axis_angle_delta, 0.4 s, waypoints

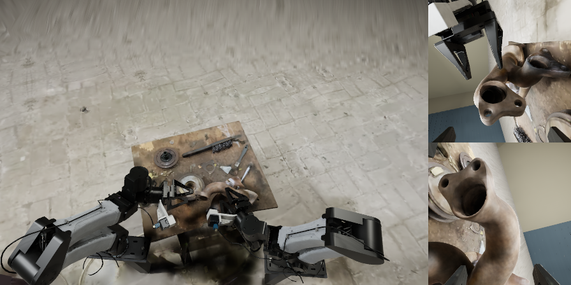R 171 -52 130, 81 55 -19, 38 -26 89, 63. L 161 82 134, 16 -95 -27, -2 27 -96, 85. Camera -190 -24 977, 57 3 -82, 7 -100 2

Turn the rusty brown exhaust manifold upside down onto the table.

right position: 3.5 2.3 -0.6; rotation: -0.19 0.62 0.76 0.9; gripper: 6.3
left position: 0.8 -5.2 -1.2; rotation: -0.26 0.21 0.94 0.9; gripper: 8.6
